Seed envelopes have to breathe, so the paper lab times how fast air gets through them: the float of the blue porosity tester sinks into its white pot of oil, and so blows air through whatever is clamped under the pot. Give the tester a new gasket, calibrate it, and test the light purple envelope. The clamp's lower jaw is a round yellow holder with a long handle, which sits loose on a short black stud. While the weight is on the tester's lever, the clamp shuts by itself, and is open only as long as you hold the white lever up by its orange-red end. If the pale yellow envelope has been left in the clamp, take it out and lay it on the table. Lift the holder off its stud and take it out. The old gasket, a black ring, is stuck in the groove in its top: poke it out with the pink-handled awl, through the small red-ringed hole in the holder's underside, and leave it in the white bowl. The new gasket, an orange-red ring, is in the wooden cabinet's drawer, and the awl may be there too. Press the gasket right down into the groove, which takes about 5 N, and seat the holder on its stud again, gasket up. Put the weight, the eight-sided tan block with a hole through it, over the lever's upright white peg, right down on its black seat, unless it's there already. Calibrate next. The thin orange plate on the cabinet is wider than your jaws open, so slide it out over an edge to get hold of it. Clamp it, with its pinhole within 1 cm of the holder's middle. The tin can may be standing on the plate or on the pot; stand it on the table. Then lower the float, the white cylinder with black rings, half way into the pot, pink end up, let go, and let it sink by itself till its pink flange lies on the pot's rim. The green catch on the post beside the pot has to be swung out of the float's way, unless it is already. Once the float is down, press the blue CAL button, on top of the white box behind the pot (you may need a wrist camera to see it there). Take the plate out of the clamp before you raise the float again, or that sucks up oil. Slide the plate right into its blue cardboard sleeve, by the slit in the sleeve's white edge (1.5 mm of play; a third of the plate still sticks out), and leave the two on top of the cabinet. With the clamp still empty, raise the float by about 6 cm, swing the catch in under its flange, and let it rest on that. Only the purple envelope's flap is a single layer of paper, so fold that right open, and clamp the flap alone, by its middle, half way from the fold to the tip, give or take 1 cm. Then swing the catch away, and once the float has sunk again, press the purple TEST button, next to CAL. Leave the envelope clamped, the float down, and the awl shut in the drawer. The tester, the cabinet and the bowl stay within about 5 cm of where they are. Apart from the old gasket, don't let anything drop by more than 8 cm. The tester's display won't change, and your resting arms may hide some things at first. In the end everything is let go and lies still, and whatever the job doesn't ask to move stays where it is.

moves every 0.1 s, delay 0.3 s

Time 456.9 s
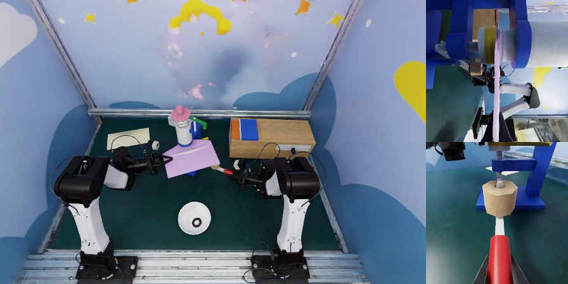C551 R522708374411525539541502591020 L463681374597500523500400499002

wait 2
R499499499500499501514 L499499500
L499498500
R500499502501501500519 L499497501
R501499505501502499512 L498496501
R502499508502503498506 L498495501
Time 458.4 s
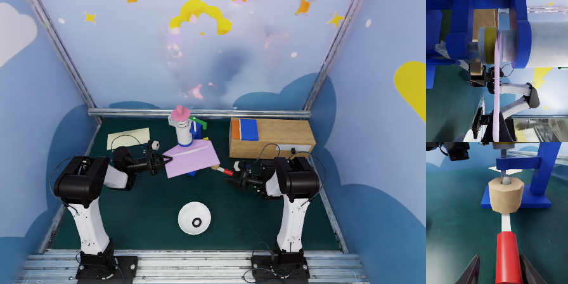C551 R522709373410524537539504592045 L463681374597500523500400499002

R500498500 L498495502
R500498499 L498495502
R500498499 L498495502
L498496502
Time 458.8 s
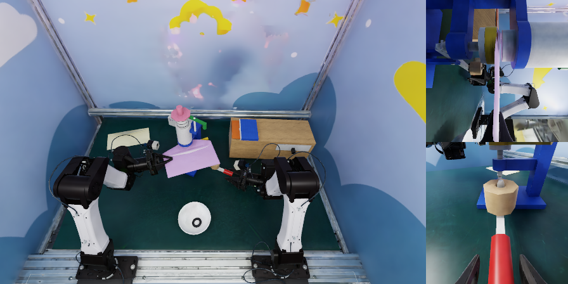C551 R523709374411524539541502591045 L463680374597500523500400500002

R500498499 L499496501
R500498499 L499496501
L499497501
L499497501
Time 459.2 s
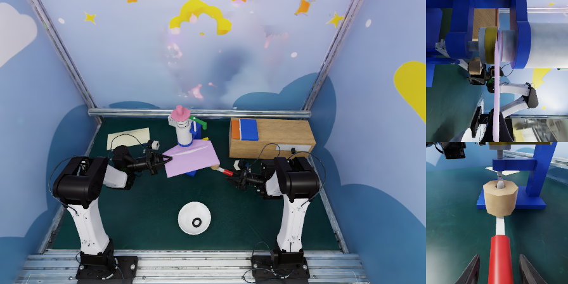C551 R523709374411524539541502591045 L463680375597500523500400501002

L499497501
L499497501
L499497501
R500501498 L499497501
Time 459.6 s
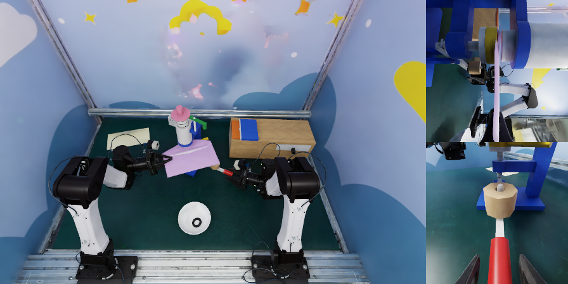C551 R523708374411524539541501591045 L463680375597500523500400502002

L499497501
L499498500
L500498500
L500498500
L500498500
L500498500
L500498500
L500498500
L500498500
L500498500502500500539
L500498500502500500539
L502502499499500500526
L507511497492502500500
L507515498489502500500
L506515498489502500500
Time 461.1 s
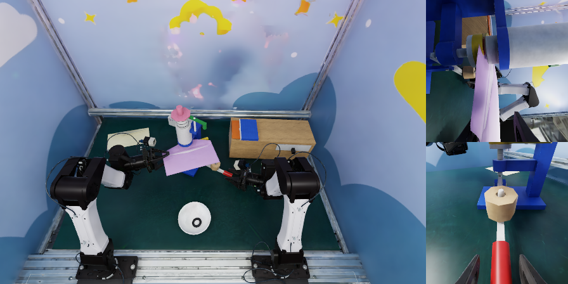C551 R523708374411524539541502591045 L461676375597498525500400492039

L504514498490501500500
L502513500491501500500
L501510500493500500500
L501507500495500500500
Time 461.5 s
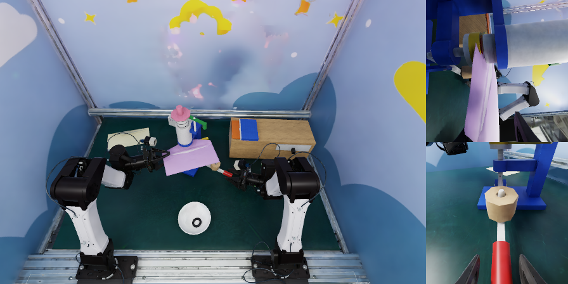C551 R523708374411524539541502591045 L462676375597498524500400492040

L500502500
hold
hold
hold
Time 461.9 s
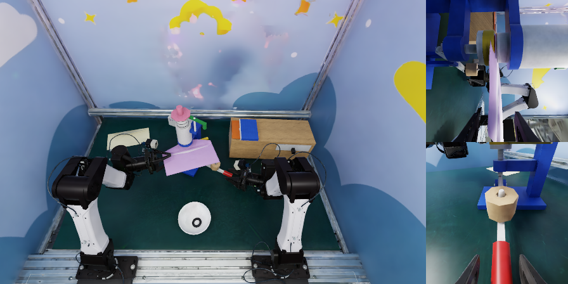C551 R523708374411524539540502591045 L462679375597500524500400499040

R500500500500500500468
R500500500500500500468
R500500500500500500482
R499500500500499501493
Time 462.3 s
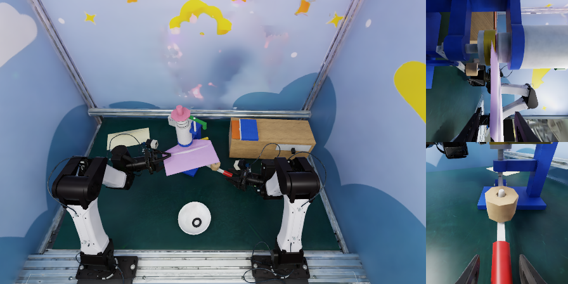C551 R523708374411524539540502591038 L462679375597500524500400500040

R499500500500499501493
R499500500500499501493
R499502500
R499504500
R499505500
R499507500
R499509500
R500510500
R500510500
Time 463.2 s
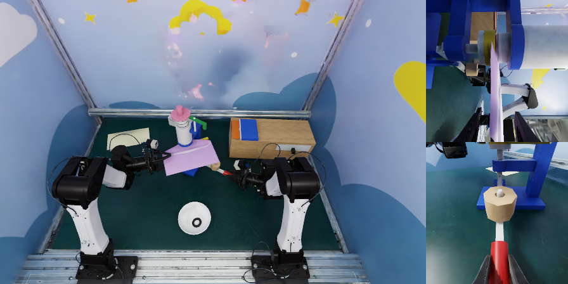C551 R523708374411524539541501591020 L462679375597500524500400500040

R500510500
R500510500499500499530
R500510500499500499530
R500510500500500499519
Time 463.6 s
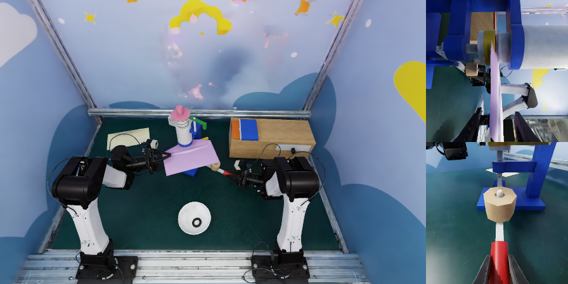C551 R523708374411523539541502591020 L462679375597500524500400500040

R500507501
R500502502
R500498503
R506491501 L489500495500498500500
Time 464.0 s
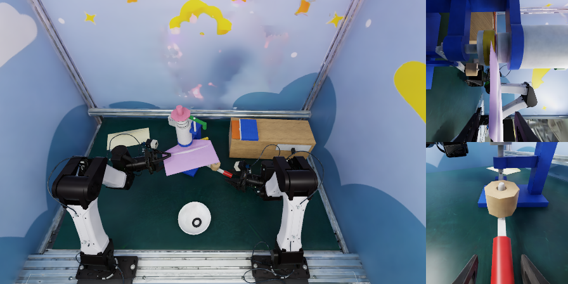C551 R523710373411523538540504592049 L462679375597500524500400499040

R511485498 L479500491499495500500
R515479496 L470500486499493499500
R517475493 L466495485500493499500
R515478490 L469489484503494500500
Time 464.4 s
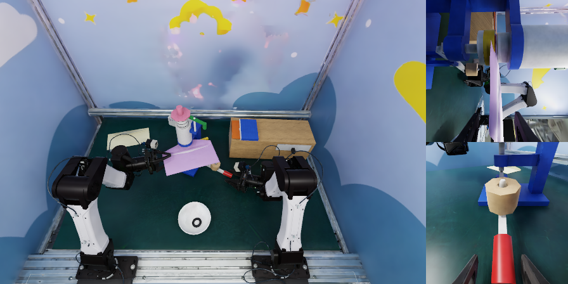C551 R523711373411524538540503592049 L462679375597500524500400499040

R513484486496499500500 L471486484504495501500
R512479484495500501500 L481484488506498503500
R511471482496502502500 L490485492508500505500
R502463482497506503500 L497488496507501506500
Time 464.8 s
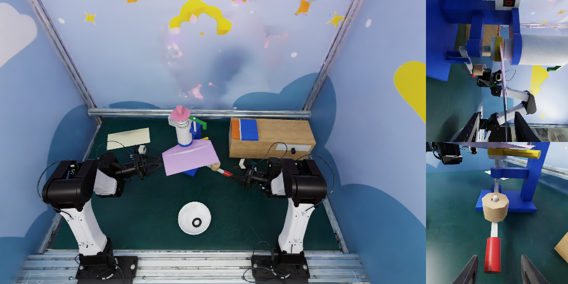C551 R528703374411522540541498591049 L450681372594500535499400503040

R492460484498509504500 L499489498507501507500
R492474490497509503500 L500492499505501505500
R490472496498511504495 L500492500505501505500
R490469499498514504495 L499493500505501505500
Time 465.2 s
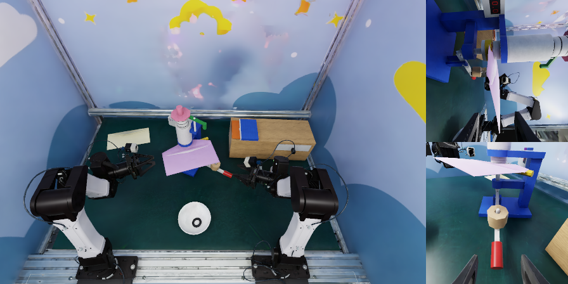C551 R531693370412521543543497590049 L446676370592502539504400495040

R487460497499517505500 L499490501506500505500
R492467500500514504500 L499490501506500504500
R494468502499516504500 L498489501507499505500
R494471502497517504500 L497487503508499506500
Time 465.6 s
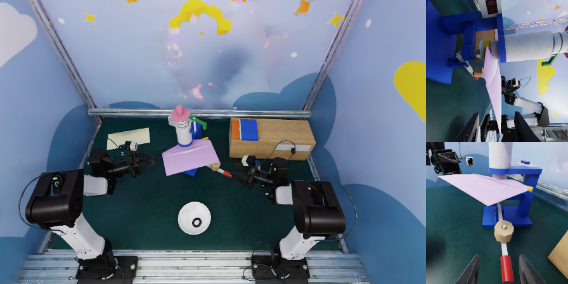C551 R526684366415518549549498587045 L446675370592504538509401490040

R492472499497516504500 L497485503508499506500
R493469500498517505500 L496482504510499508500
R494471503496519505500 L495483504511498509500
R497481505495517504500 L496487503508498508500
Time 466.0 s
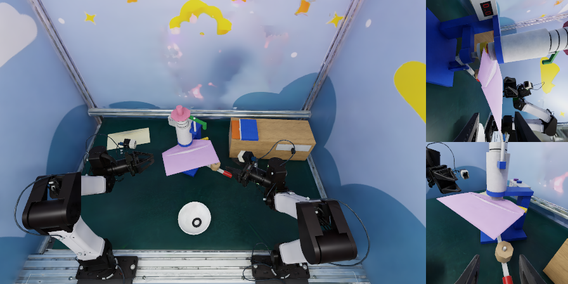C551 R521672365419513558557495582045 L446673371592506539513402484040

R497474507497517504495 L496485503510498509494
R496467511498519505495 L495483503512498510494
R497469509499516504500 L496484503510498509500
R497464510500517505500 L495480504513498511500
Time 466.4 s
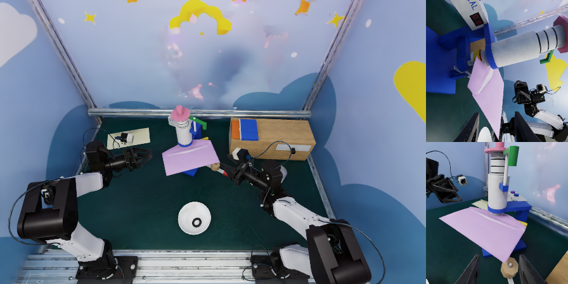C551 R516663363425510565565497576044 L445669372591509541521405475039

R498463512500519505500 L495479505514498512500
R497467511500517505500 L495481504513498511500
R496462511501517505500 L496482507514499512493
R497461514501519505500 L497484509514500514493
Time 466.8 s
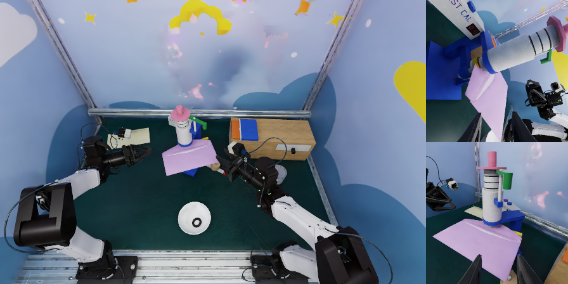C551 R512655364431508572572497570040 L444666374589512543529410467035

R496462512501517505500 L497485510513500513500
R495472520500515505500 L500488515514502515500
R496485527498513503500 L501494520514504517500
R494493531497510503500 L503495526515505520493
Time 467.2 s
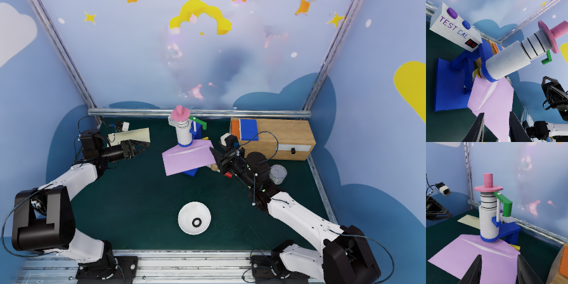C551 R506643366439504579579497561040 L443660378587517547540421454028

R492494529498507503500 L505498526515506521493
R497491518500506504500 L506500524514506522493
R501489510501505504500 L505501524514506522500
R505486503502504505500 L504501524515506523494
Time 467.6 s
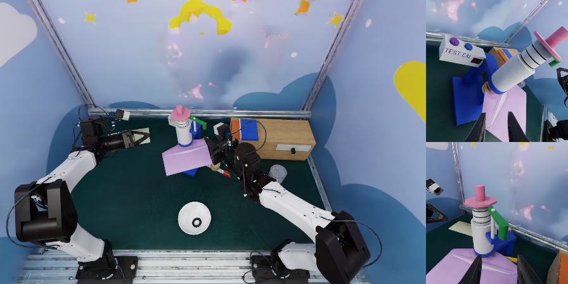C551 R502640374446504584584498554040 L442655386584523549551438440023

R505483502503504505500 L504501524515507523495
R504484502503504505500 L504501524515507523494
R504484502503504505500 L505500524514507522500
R504485501502503504500 L504501523514506522500
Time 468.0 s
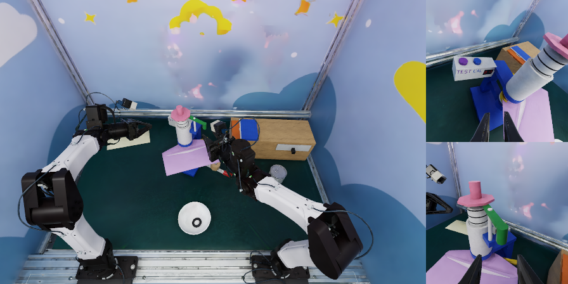C551 R500642377447507585585498553040 L443654395581531549558459430017

R503489500502502503500 L504501523514506522500
R502493499 L504501524514506522500
R501496499 L504500525514507523500
R501497498 L510504528513506522489
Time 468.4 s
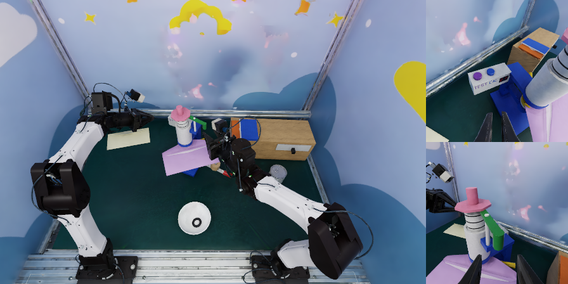C551 R501640378449504586586499551040 L444652405577539551560486421011

R500498498 L515509530512506520489
R500498498 L523519528506504515500
L525524524502503509500
L520522516499501505500
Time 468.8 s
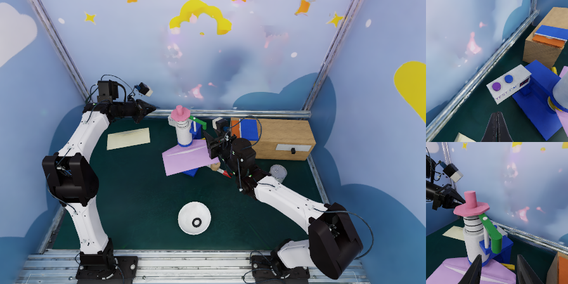C551 R501638378450502587587500550040 L446650417569546556555516418001

R500502500 L517518512498500503500
R500502500 L514511512
R500502500 L515507512
R500502500 L514508509
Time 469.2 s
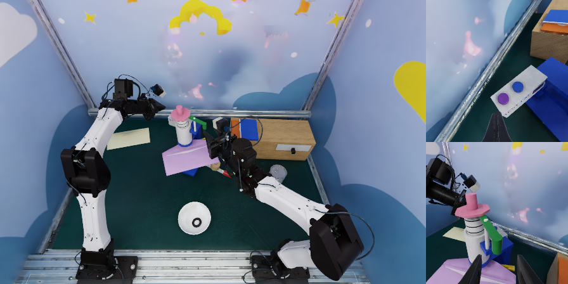C551 R501637378450502587587500550040 L453657425567550555550525417000

R500502500 L511506505
R500502500 L509505505
R500502500 L508503505
R500502500 L509503506
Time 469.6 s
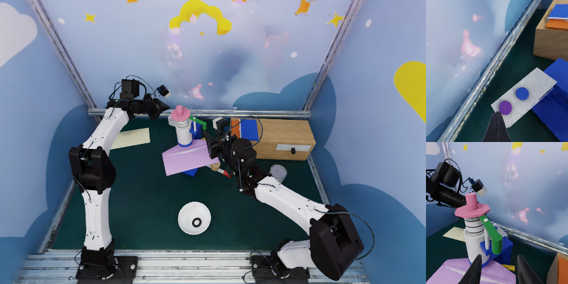C551 R501637378450502587587500550040 L456660428565552555549527417000

L510505505
L511506505
L510505505
L508503503
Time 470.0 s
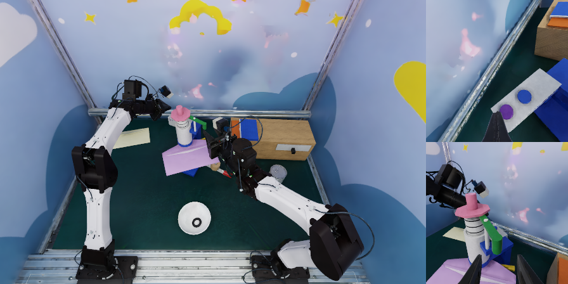C551 R501637378450502587587500550040 L457661429565552556549527417000

L506500502
L505499501
L505499500
L505499500
